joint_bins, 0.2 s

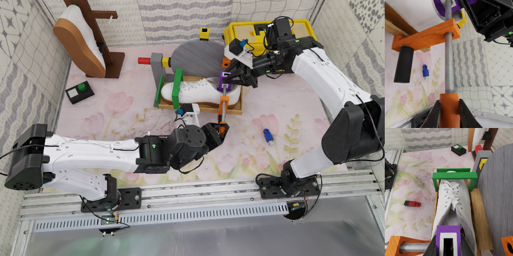R joints 12 83 76 -52 -52 -54, 297 -106 256, 14 84 -52, 99 -17 -1, 24. L joints -83 73 46 5 -30 -81, 127 -73 227, 57 -74 -35, -7 -47 88, 21. Camera -192 26 833, 48 -2 -88, -7 -100 -2

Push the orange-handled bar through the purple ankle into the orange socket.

128 128 128 128 128 128 0 132 129 128 129 132 130 0
